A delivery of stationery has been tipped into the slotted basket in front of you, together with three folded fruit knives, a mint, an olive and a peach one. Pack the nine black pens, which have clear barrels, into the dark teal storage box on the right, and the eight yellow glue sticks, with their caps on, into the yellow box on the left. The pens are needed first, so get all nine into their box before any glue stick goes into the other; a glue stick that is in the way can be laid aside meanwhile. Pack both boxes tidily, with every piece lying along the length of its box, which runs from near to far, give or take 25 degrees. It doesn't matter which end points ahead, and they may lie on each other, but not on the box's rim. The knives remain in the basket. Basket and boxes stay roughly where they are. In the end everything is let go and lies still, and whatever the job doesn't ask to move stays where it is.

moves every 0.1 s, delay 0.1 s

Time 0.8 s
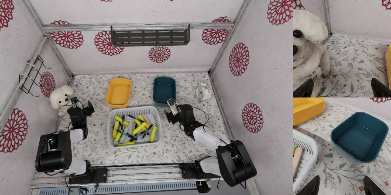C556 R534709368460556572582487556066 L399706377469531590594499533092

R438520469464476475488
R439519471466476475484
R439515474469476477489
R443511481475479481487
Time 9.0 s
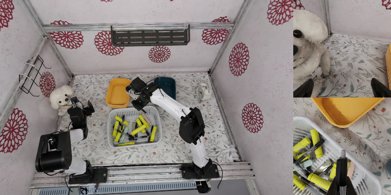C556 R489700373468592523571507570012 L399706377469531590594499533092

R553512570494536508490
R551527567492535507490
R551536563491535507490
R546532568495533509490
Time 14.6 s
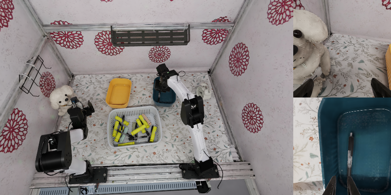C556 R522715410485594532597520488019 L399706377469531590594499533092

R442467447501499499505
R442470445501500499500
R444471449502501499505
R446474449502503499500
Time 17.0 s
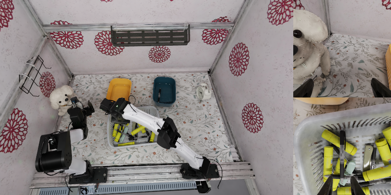C556 R464712349491597523600510499029 L399706377469531590594499533092

hold
hold
hold
hold
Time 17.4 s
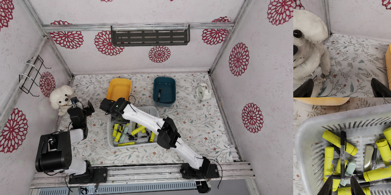C556 R463712349490597523599510499029 L399706377469531590594499533092

hold
hold
R495509502501499502500
R490518504501499504500
R492524503501499503500
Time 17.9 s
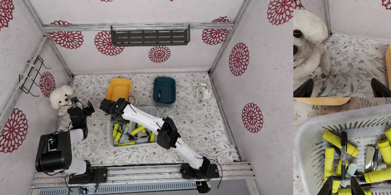C556 R463714350491597523600510499029 L399706377469531590594499533092

R493518503501499504500
R493512503501499504500
R493507503501499504500
R493505503501499504500
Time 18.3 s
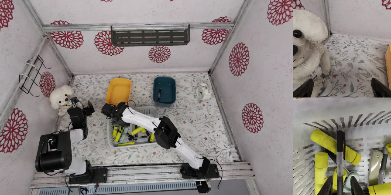C556 R463724350492597522600508499029 L399706377469531590594499533092

R495509502
R498510501499499501500
R499508501
R498505501
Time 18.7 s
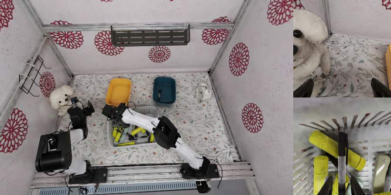C556 R462728350491597523600510499029 L399706377469531590594499533092

R500505500
R501504500
R501503500
hold
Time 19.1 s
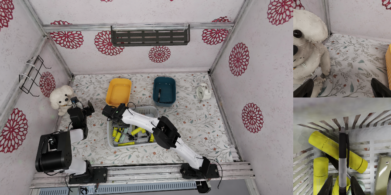C556 R462729351490597523599510499029 L399706377469531590594499533092

hold
hold
R500500500499499500471
R501500500499499500471
R501500500499499500488
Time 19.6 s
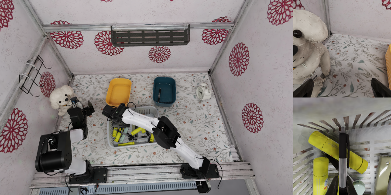C556 R462729351490597523599511499011 L399706377469531590594499533092

R500500500499499500492
R500500500499500500492
R500500499499500500492
hold
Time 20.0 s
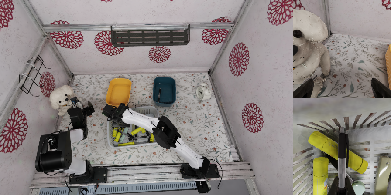C556 R462729351490597522599511499009 L399706377469531590594499533092

hold
hold
hold
R502494492500500499492
R505487484499501498492
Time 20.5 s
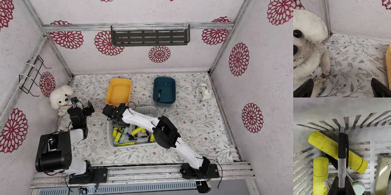C556 R462729351490597522599511499009 L399706377469531590594499533092

R511484479498501495492
R520481476497501492492
R516469477498500492492
R509457482500500495492
R502440491505499500492
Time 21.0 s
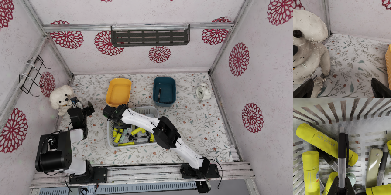C556 R466727347497598519600504499009 L399706377469531590594499533092

R500434499508498504492
R516443511508498500492
R528448522509497498492
R547455536508498495492
